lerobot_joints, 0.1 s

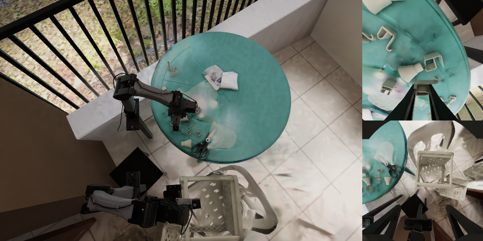R joints -13 77 99 -85 -6 -12, 274 -268 314, 44 3 -90, 3 -100 -2, 92. L joints -11 95 65 -58 0 88, 286 182 76, 2 0 -100, -99 14 -2, 25. Camera 279 -166 1180, 2 27 -96, 100 -7 0
{"right_j1.pos": -12.6, "right_j2.pos": 77.2, "right_j3.pos": 98.6, "right_j4.pos": -85.2, "right_j5.pos": -6.3, "right_j6.pos": -12.1, "right_grip.pos": 100, "left_j1.pos": -10.9, "left_j2.pos": 95.3, "left_j3.pos": 64.7, "left_j4.pos": -58.0, "left_j5.pos": 0.4, "left_j6.pos": 87.7, "left_grip.pos": 27}

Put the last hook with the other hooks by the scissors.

{"right_j1.pos": -12.6, "right_j2.pos": 77.2, "right_j3.pos": 98.6, "right_j4.pos": -85.2, "right_j5.pos": -6.3, "right_j6.pos": -12.1, "right_grip.pos": 100, "left_j1.pos": -12.4, "left_j2.pos": 103.2, "left_j3.pos": 75.5, "left_j4.pos": -61.7, "left_j5.pos": 0.5, "left_j6.pos": 95.7, "left_grip.pos": 0}
